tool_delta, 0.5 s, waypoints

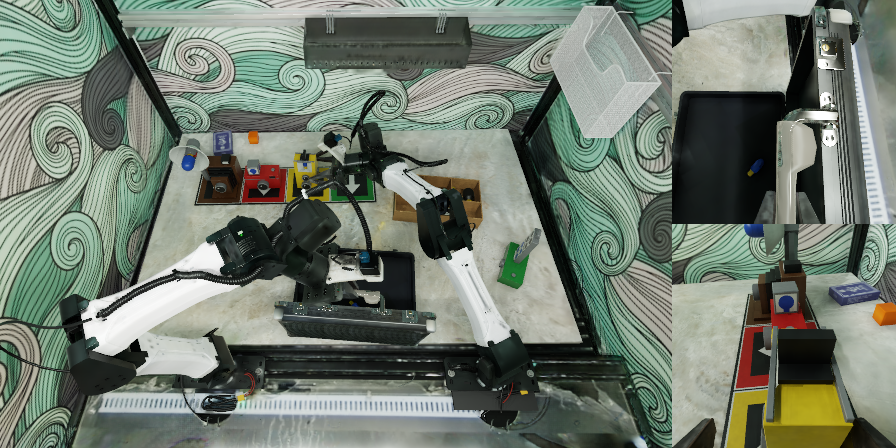R -73 801 674, -97 25 5, 6 4 100, 76. L 17 634 240, 64 77 -5, -8 0 -100, 10. Camera 888, -1 85 52, 100 2 0

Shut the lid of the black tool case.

R506503498498501499501 L499500500500500500490
